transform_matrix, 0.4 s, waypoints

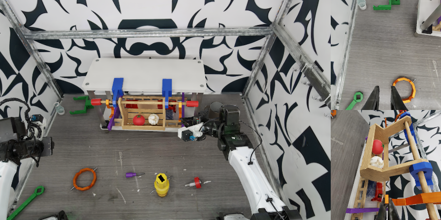R 331 -147 289, 50 82 -28, 50 -1 87, 4. L 268 366 223, 57 6 -82, 9 -100 -1, 18. Camera -110 -83 889, 63 0 -77, -1 -100 -1
right matrix: -0.707 0.496 0.503 0.331 0.574 -0.012 0.819 -0.147 0.413 0.868 -0.276 0.289; gripper: 0.004
left matrix: 0.814 0.093 0.573 0.268 0.072 -0.996 0.058 0.366 0.576 -0.006 -0.817 0.223; gripper: 0.018

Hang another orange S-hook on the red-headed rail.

right matrix: -0.763 0.434 0.479 0.331 0.520 -0.027 0.854 -0.143 0.383 0.901 -0.205 0.309; gripper: 0.000
left matrix: 0.814 0.095 0.573 0.269 0.070 -0.995 0.066 0.365 0.576 -0.013 -0.817 0.223
